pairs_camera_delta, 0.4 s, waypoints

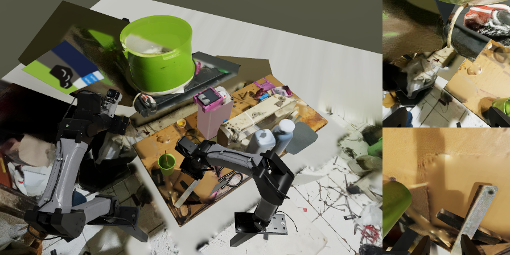R -8 201 962, -23 48 85, 87 49 -4, 35. L -284 -35 846, 17 -16 97, 94 32 -11, 92. Camera 993, 0 -56 -83

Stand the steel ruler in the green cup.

R: position x=+25 y=+23 z=+0 rotation rx=-18.6 ry=+9.1 rz=+5.0 grip=+11 | L: position x=+0 y=+0 z=+0 rotation rx=-0.1 ry=+0.0 rz=+0.0 grip=+1
